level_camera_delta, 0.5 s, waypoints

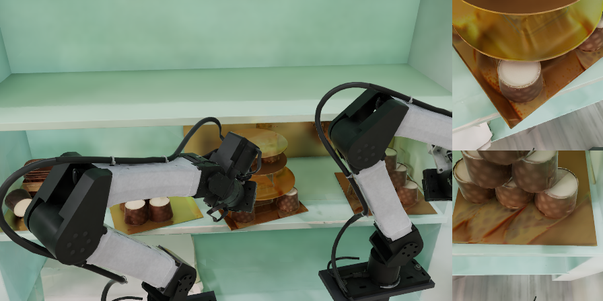R 466 546 816, -5 67 74, 100 2 6, 0. L 26 552 791, 21 65 73, 96 0 -28, 0. Camera 680, 0 48 88, 100 0 0

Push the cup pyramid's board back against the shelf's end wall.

R497532514508500499538 L500500500
